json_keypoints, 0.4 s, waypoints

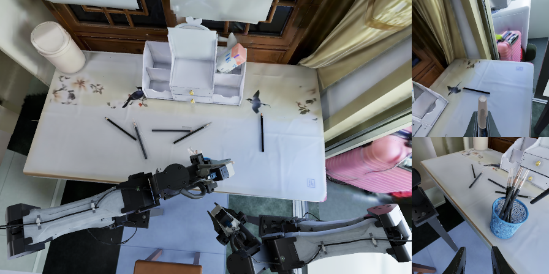R 46 -27 166, 59 69 -42, 76 -65 1, 30. L 171 -52 280, 45 -84 -29, -88 -39 -27, 10. Camera 51 0 885, 30 2 -95, 8 -100 0
{"right": {"points": [-25.5, -110.0, 216.0, 26.8, -11.1, 166.0, 64.7, -43.5, 166.4]}, "left": {"points": [116.7, 49.4, 314.5, 158.1, -57.5, 276.2, 184.3, -46.1, 284.2]}}

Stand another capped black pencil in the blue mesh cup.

{"right": {"points": [-26.5, -110.7, 214.8, 26.6, -11.6, 166.0, 64.7, -44.7, 166.3]}, "left": {"points": [91.6, 63.9, 310.6, 146.1, -40.7, 285.6, 165.7, -29.2, 290.8]}}
